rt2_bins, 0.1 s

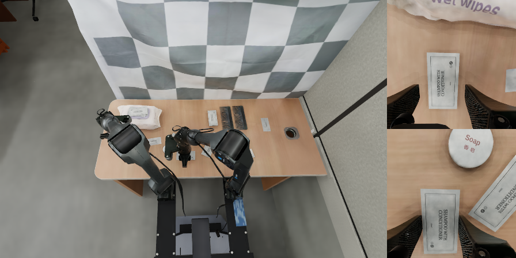R 159 69 12, 0 1 -100, 100 1 0, 46. L 222 375 36, 0 0 -100, 5 -100 0, 60. Camera -174 29 940, 46 0 -89, -1 -100 0

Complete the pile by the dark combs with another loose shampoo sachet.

0 128 128 130 128 128 126 163 128 128 128 128 128 128 100
